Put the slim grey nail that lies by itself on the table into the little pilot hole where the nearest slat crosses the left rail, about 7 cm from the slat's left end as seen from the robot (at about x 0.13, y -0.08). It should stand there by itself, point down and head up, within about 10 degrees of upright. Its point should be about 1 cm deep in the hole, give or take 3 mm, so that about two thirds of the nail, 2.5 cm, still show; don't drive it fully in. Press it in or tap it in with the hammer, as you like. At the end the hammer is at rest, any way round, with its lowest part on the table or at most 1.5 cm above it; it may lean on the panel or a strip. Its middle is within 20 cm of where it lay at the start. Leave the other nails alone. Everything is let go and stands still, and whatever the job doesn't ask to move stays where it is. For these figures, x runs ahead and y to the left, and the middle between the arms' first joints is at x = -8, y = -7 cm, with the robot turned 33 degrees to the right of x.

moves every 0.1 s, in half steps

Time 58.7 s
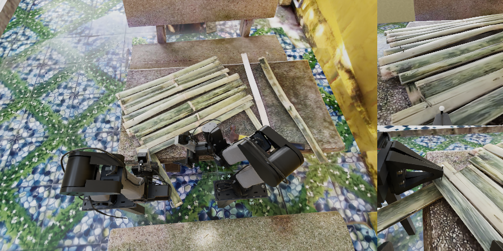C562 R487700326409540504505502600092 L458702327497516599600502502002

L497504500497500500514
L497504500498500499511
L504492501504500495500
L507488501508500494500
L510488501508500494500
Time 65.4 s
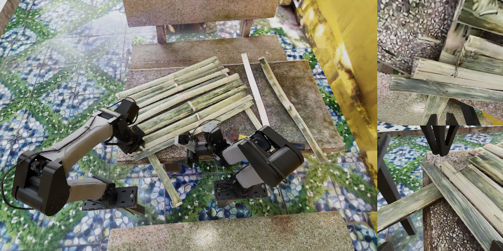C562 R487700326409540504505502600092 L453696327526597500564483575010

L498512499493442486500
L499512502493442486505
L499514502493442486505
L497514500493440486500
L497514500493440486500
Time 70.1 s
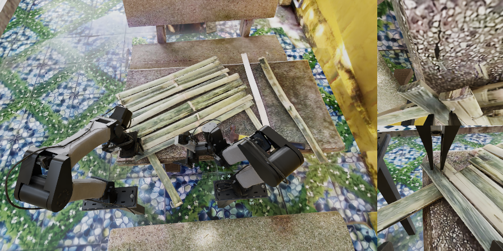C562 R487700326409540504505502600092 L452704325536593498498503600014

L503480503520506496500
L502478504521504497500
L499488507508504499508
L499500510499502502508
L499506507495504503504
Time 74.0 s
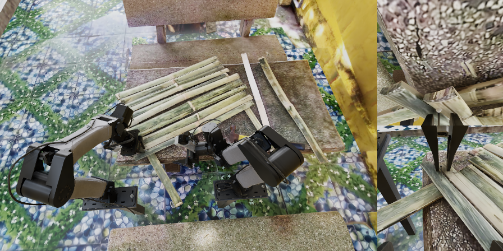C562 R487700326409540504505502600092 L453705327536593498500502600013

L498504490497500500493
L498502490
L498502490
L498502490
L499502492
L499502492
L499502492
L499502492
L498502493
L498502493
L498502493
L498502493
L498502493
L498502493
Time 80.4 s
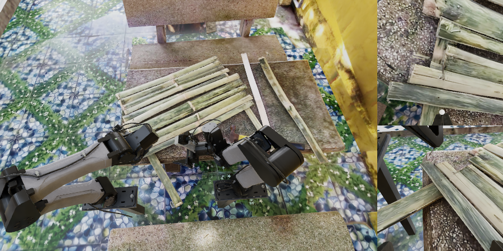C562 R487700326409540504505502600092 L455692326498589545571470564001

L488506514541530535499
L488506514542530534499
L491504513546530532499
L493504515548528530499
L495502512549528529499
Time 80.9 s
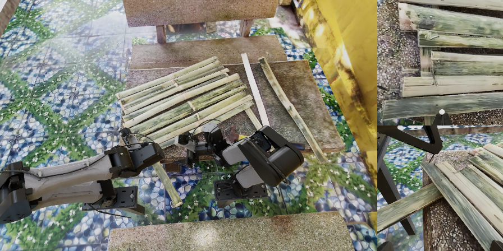C562 R487700326409540504505502600092 L456693326497576565587470540001

L497500513550526527499
L498500511553526524499
L499498510554524523499
L500498506554524520499
L502496504557522517499
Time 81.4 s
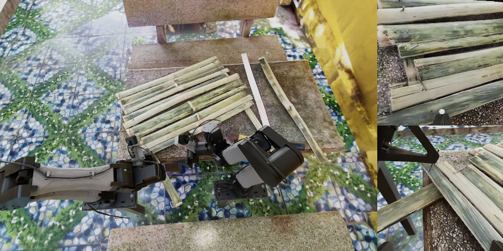C562 R487700326409540504505502600092 L459695325504557582595473513001

L498498499558520515499
L497498497556518514499
L494492500546512511499
L492490501542508507499
L492490501540508505499
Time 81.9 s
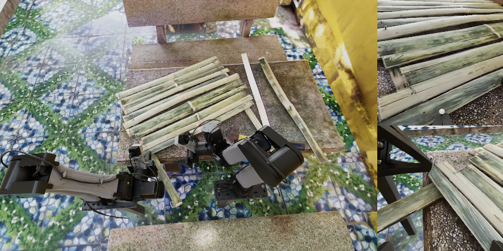C562 R487700326409540504505502600092 L461697323514536592597476495001

L488496495542510507499
L484496500533506507499
L487490500530504505499
L487488500527502502499
L483494498523502507499
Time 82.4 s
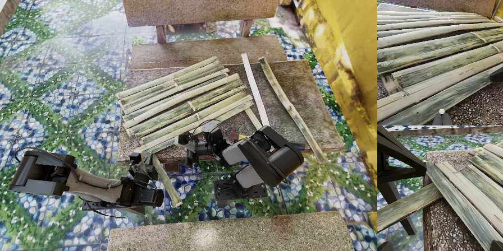C562 R487700326409540504505502600092 L463697321519524595597479486001

L477496502519500506499
L476494506515498505499
L475496508513496506499
L476496506512496508499
L476496506512498508499
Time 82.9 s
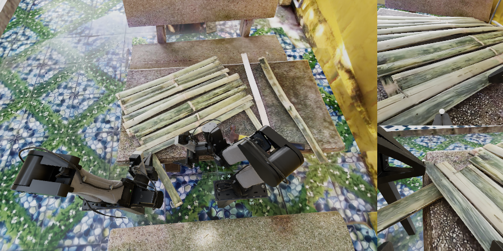C562 R487700326409540504505502600092 L462697321519520596597479485001

L478498505509498508499
L485500503506498505499
L497496500
hold
hold
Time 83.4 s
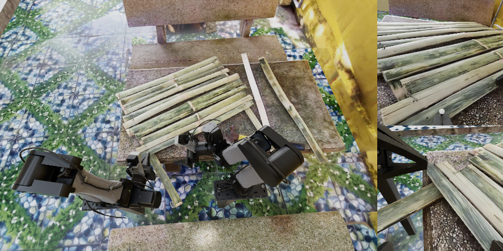C562 R487700326409540504505502600092 L460696322518517597597481485001

hold
hold
hold
L506500500
L503500500
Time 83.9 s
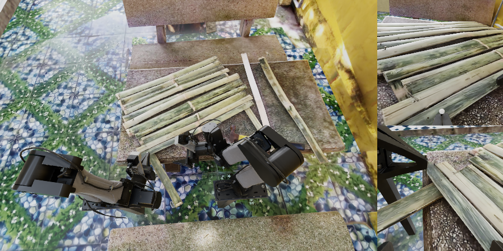C562 R487700326409540504505502600092 L460696322518517597597482485001

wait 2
L500500506500496500499
L497500510499492502499
L494500519500486503499
L493500523500482503499
L493502520499484504499
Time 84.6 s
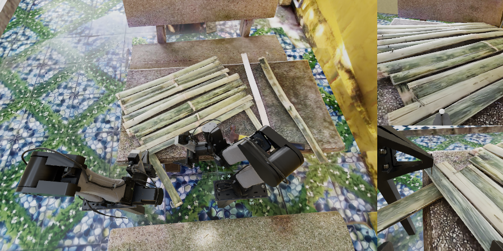C562 R487700326409540504505502600092 L458697324511517598599485492001

L498504517499486504499
L498506517499488504499
L497508513499490504499
L498510511498492506499
L502512510499494507499
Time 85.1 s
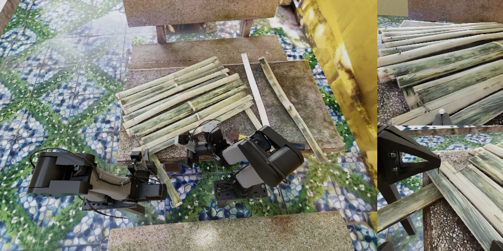C562 R487700326409540504505502600092 L458697327503517598600490498001

L501510508498494506499
L500508506
L503502503
L500504503
L497504503
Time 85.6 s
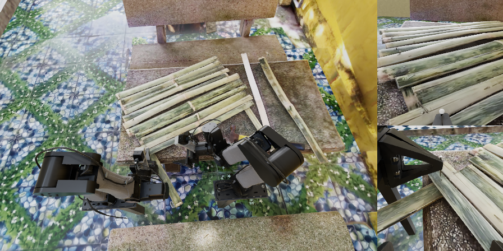C562 R487700326409540504505502600092 L458698327502517599600492500001

L495506503
L496504502
L497504500
L498504499
L498504499
L498504499
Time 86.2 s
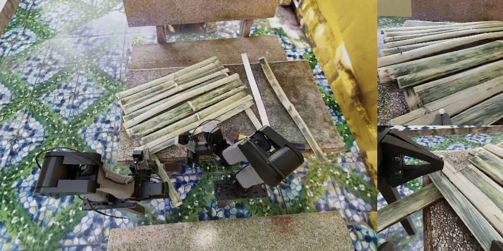C562 R487700326409540504505502600092 L458698327501517598600492501001

hold
hold
hold
hold
hold
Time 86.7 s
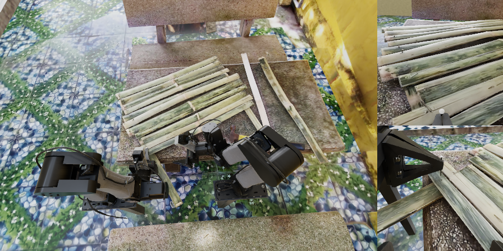C562 R487700326409540504505502600092 L457699327500518598600493501001

hold
L502502501500500503499
L499506502500500506499
L500510503501500508499
L500510503501500508499
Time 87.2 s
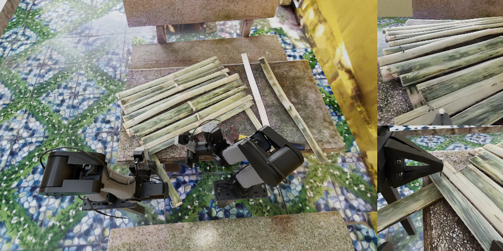C562 R487700326409540504505502600092 L457700327500518598600496501001

L503508503500500506499
L500508503500498506499
L500508503499498507499
L499508502499500507499
L499508502501500508499
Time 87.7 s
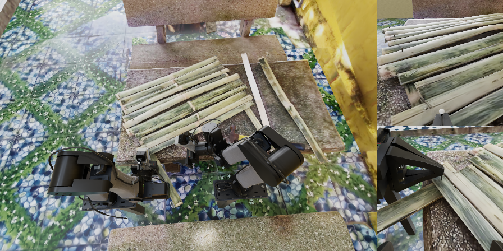C562 R487700326409540504505502600092 L458701328499518598600500501001

L500510500499500510499
L500510500499500510499
L499506502
L499506502
L497506500
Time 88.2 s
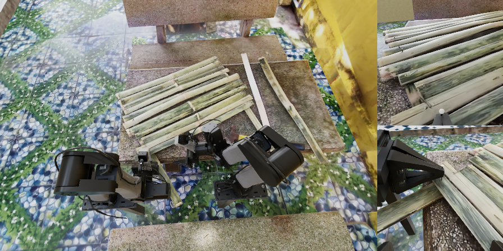C562 R487700326409540504505502600092 L458702328498518598600504501001

L497506500
L497506500
L497506500
L497506500
L497506500
L499506502
L499506502
L499506502
L497506500
L497506500498500499527
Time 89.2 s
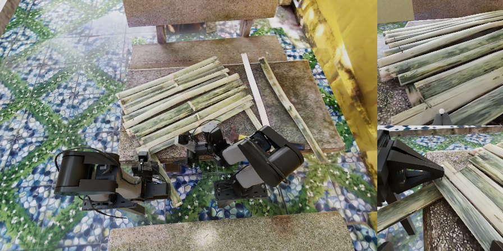C562 R487700326409540504505502600092 L458702328498518598600505501005

L497506500498500499527
L497504500498500499518
hold
hold
L497498500
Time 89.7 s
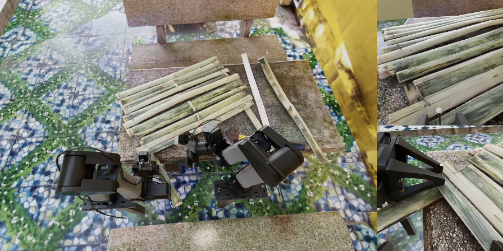C562 R487700326409540504505502600092 L458703328498519598600504501026

L495494493501504498500
L496488486502510494500
L497486479501516490500
L498482475500520487500
L498482477502518483500
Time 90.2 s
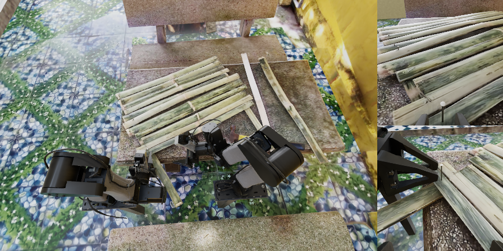C562 R487700326409540504505502600092 L458701325507519598600498493026

L496482480501516480500
L495484488499510489500
L495486493497504497500
L497486497493500508500
L497486497491498516500
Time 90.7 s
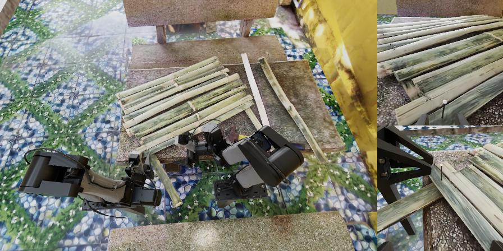C562 R487700326409540504505502600092 L457699323513520597599493489026

L503480497486498517500
L504476498483496520500
L498474499478496526500
L493474499474494533500
L493472496467496538500
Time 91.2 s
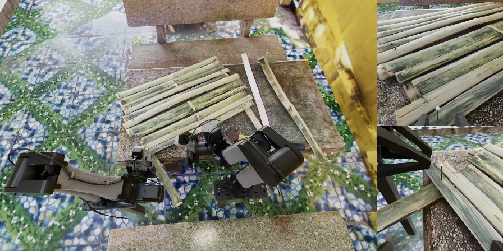C562 R487700326409540504505502600092 L459694323508532594600499492026

L490472497462496544500
L488474495459498544500
L488476495455500543500
L487484494452504540500
L490486494449504538500
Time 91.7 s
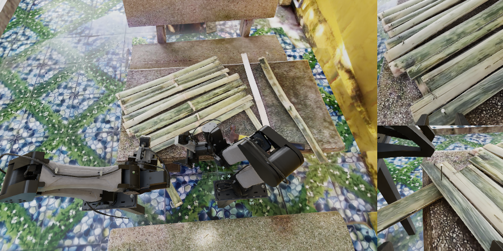C562 R487700326409540504505502600092 L459689324495555583599516495026

L492490493449508532493
L495494493447508528493
L497498495444510526488
L500500494442512521492
L504502495442514516491
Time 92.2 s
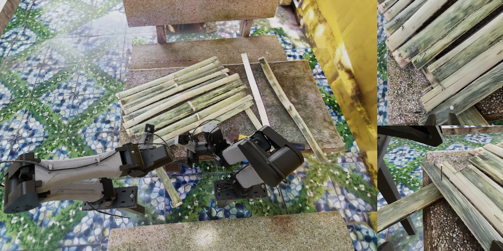C562 R487700326409540504505502600092 L457688327487577563596526489012

L505504494441516510495
L508510494442518503495
L509512492443518499500
L512506489457516495500
L516506487460516492500
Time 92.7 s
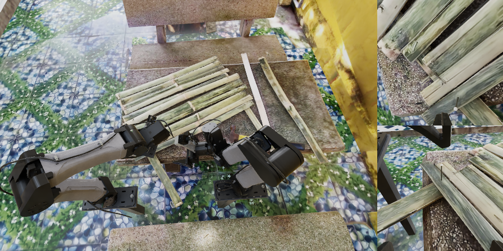C562 R487700326409540504505502600092 L456691329487592538595523478001

L516504487461516487500
L515502492464512487500
L515502492463512482500
L518502489458514475500
L516498490461512475500
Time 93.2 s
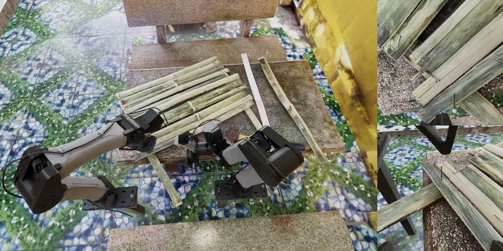C562 R487700326409540504505502600092 L455694330495598518595510472001

L520494489466514476500
L523490486477514480500
L523488486486510485500
L519486487491508489500
L516486490492504493500
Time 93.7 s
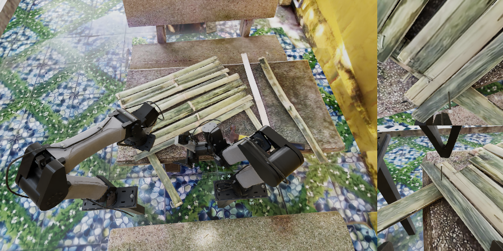C562 R487700326409540504505502600092 L456695329503600509594500467001

L514486493492504493500
L512486492494502495500
L510488495495502496500
L505494494
L503496497
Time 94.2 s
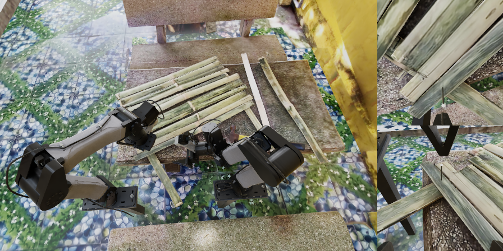C562 R487700326409540504505502600092 L458693329505600506594497466001

hold
hold
hold
hold
L500508500497500503500
L501516498493502505500
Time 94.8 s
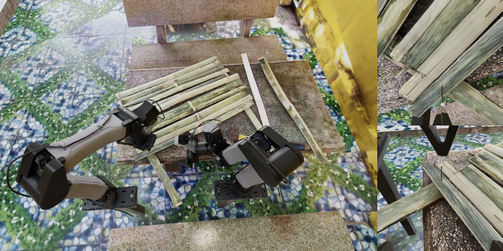C562 R487700326409540504505502600092 L458694329505600505594497466001

L501522498492502506500
L501522498492500506500
L501516498493500505500
L502512501
L503510500497500503500
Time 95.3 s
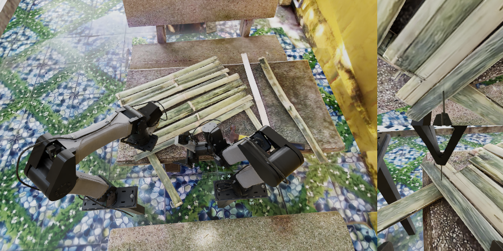C562 R487700326409540504505502600092 L458697328500600499594499466001

L501512498497500503500
L497518495493500505500
L494524489492500506500
L489530482489500509500
L484538476487500510500
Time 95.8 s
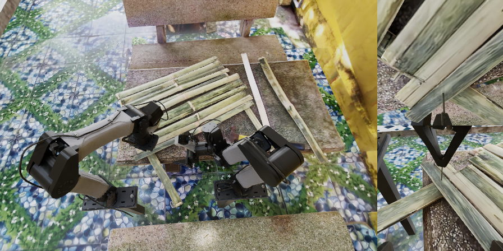C562 R487700326409540504505502600092 L458698328499600497594500466001

L479544472485500511500
L476550466483500514500
L474554462483500514500
L473556461480500514500
L473554461481500516500
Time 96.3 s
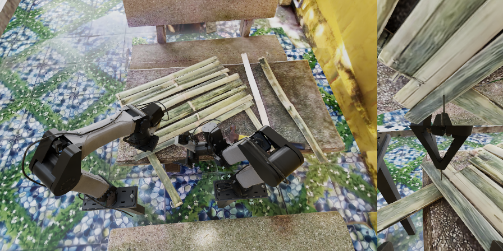C562 R487700326409540504505502600092 L457699328498600496594500466000

L475548465484500513500
L475548465484500513500
L475550465484500513500
L482538474489500509500
L490524484492500506500
L497510492499500502500
L503496503504500498500
L503488503507500495500
L503478503512500492500
L503462503520500486518
L502446501527500481518
L501440498528500479528
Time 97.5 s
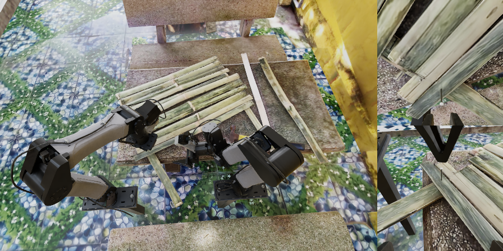C562 R487700326409540504505502600092 L459693329506600506594497466021

L495444493528500479519
L494458489522500484520
L490470487519500487510
L492488488511500494505
L492504488
